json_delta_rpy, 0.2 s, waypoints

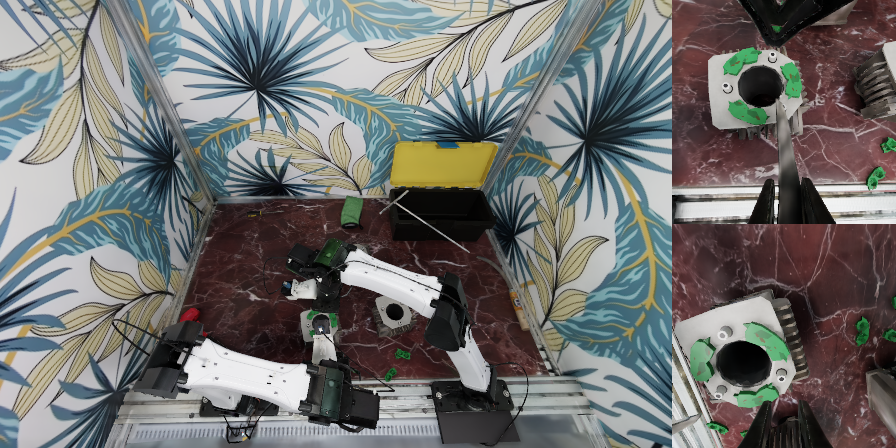R 207 83 145, 4 7 -100, 100 -9 3, 19. L 73 73 153, 64 -7 -77, 3 -99 12, 17. Camera -102 69 880, 62 -2 -78, -2 -100 1

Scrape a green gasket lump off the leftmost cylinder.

{"right": {"position": {"x": -0.1, "y": -0.2, "z": -4.6}, "rotation": {"roll": 0.0, "pitch": 0.5, "yaw": -0.2}, "grip": 0.22}, "left": {"position": {"x": -0.8, "y": -0.9, "z": -1.2}, "rotation": {"roll": -0.1, "pitch": 0.4, "yaw": -0.1}, "grip": 0.00}}
